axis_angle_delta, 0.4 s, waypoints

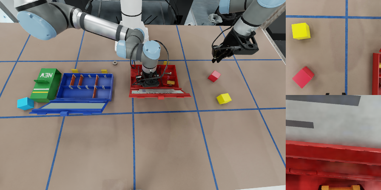R 411 86 15, -1 0 -100, 8 -100 0, 59. L 386 448 218, 0 0 -100, -1 -100 0, 24. Camera 803 7 704, -41 7 -91, 5 100 5

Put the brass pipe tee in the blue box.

right position: 0.0 0.0 2.1; gripper: 1.8
left position: 0.0 0.0 0.0; gripper: 2.4
